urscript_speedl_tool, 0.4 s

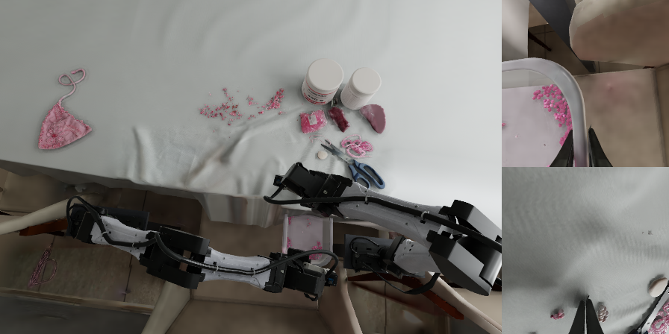R 182 837 154, 8 94 34, 22 -35 91, 0. L 169 932 -73, 49 87 8, -17 18 -97, 12. Camera 850, 0 97 24, 100 0 0

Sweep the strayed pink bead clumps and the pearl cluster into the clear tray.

speedl(in_tool([-0.004, -0.038, -0.014, 0.00, 0.00, 0.00]), a=5) # right
rq_move(255) # right
speedl(in_tool([0.000, 0.000, 0.000, 0.00, 0.00, 0.00]), a=5) # left
rq_move(255) # left
